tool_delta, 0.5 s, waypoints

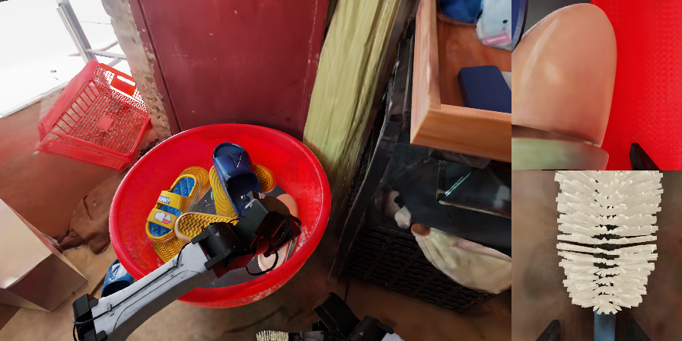R 129 854 137, -39 92 1, 5 1 100, 53. L 69 579 352, 55 62 56, 66 -73 16, 50. Camera 874, -3 72 69, 100 3 0

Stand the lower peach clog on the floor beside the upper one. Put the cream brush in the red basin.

R502504510498502501457 L503495510502500503458
